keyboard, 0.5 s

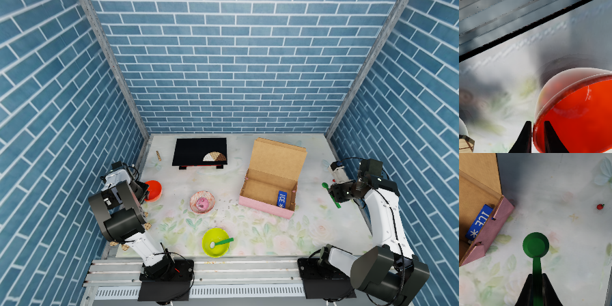R 428 709 389, -13 88 45, 96 1 27, 11. L -383 832 408, 7 99 12, 33 -14 93, 14. Camera 889, 1 77 64, 100 -1 0

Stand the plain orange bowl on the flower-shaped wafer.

R> x11 L> a3 r29 w6 i2 j1 x14
